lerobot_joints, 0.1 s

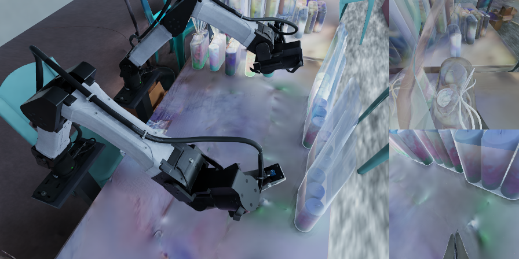R joints -2 126 89 -16 -38 -17, 536 -116 68, 50 61 -61, 57 -77 -30, 0. L joints 7 139 111 -44 -68 -69, 484 416 96, 0 94 -34, 100 -1 -2, 40. Camera 540 -419 606, -29 60 -75, 93 36 -8
{"right_j1.pos": -2.4, "right_j2.pos": 126.3, "right_j3.pos": 89.5, "right_j4.pos": -16.2, "right_j5.pos": -38.4, "right_j6.pos": -16.9, "right_grip.pos": 0, "left_j1.pos": 6.9, "left_j2.pos": 139.2, "left_j3.pos": 111.0, "left_j4.pos": -43.9, "left_j5.pos": -68.0, "left_j6.pos": -69.1, "left_grip.pos": 43}

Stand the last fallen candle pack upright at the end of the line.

{"right_j1.pos": -2.4, "right_j2.pos": 126.3, "right_j3.pos": 89.5, "right_j4.pos": -16.2, "right_j5.pos": -38.4, "right_j6.pos": -16.9, "right_grip.pos": 0, "left_j1.pos": 7.4, "left_j2.pos": 139.5, "left_j3.pos": 108.0, "left_j4.pos": -41.3, "left_j5.pos": -67.5, "left_j6.pos": -69.1, "left_grip.pos": 0}
